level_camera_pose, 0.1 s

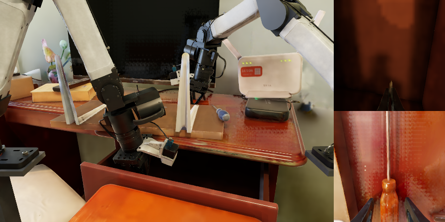R 98 241 837, -23 97 7, 29 1 96, 46. L -67 347 540, 24 96 15, -36 23 -90, 6. Camera 464, -1 31 95, 100 2 0
R525560459477597507529501596046 L483587385524596515464523410006

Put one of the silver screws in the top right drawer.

R525560459477597507529500596045 L484598388529593522464532412000
